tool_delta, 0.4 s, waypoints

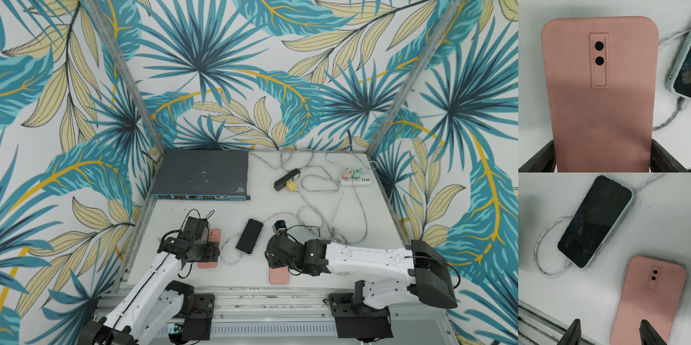R 61 793 258, -38 85 38, 92 30 25, 48. L -184 832 271, 17 95 27, 98 -17 -3, 74. Camera 897, 1 78 62, 100 -1 0

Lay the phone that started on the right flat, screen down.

R484518506473504497498 L469469515520495501485
